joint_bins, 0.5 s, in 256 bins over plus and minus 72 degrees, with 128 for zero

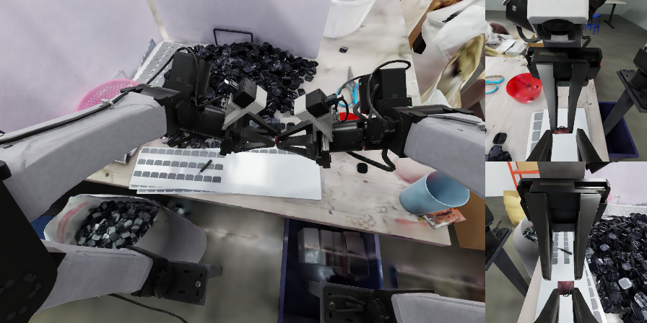R joints 10 91 55 -27 -69 -60, 290 -16 172, 1 95 -30, 100 -1 -2, 15. L joints -11 89 58 -28 70 56, 287 13 189, -2 -95 -32, -100 1 3, 26. Camera 56 5 553, 43 13 -90, 13 -99 -8

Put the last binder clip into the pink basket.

128 128 128 128 128 128 33 127 128 127 131 127 126 71
